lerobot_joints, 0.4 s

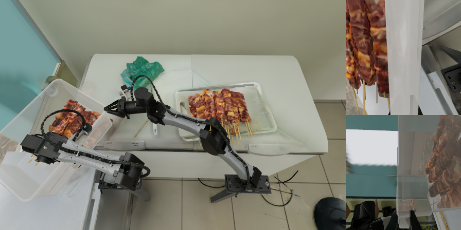R joints 61 141 126 13 -35 85, 252 340 262, -10 99 -4, 6 -4 -100, 14. L joints 76 56 68 -88 20 105, 92 446 218, 39 14 -91, -45 -83 -32, 12. Camera -151 34 973, 47 3 -88, 3 -100 -2
{"right_j1.pos": 61.1, "right_j2.pos": 141.1, "right_j3.pos": 125.9, "right_j4.pos": 12.5, "right_j5.pos": -34.5, "right_j6.pos": 85.1, "right_grip.pos": 15, "left_j1.pos": 76.4, "left_j2.pos": 55.8, "left_j3.pos": 67.7, "left_j4.pos": -88.0, "left_j5.pos": 20.3, "left_j6.pos": 105.4, "left_grip.pos": 13}

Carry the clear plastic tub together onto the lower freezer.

{"right_j1.pos": 61.1, "right_j2.pos": 142.2, "right_j3.pos": 125.3, "right_j4.pos": 11.4, "right_j5.pos": -34.6, "right_j6.pos": 84.6, "right_grip.pos": 0, "left_j1.pos": 76.5, "left_j2.pos": 55.6, "left_j3.pos": 66.9, "left_j4.pos": -82.5, "left_j5.pos": 22.4, "left_j6.pos": 104.4, "left_grip.pos": 0}
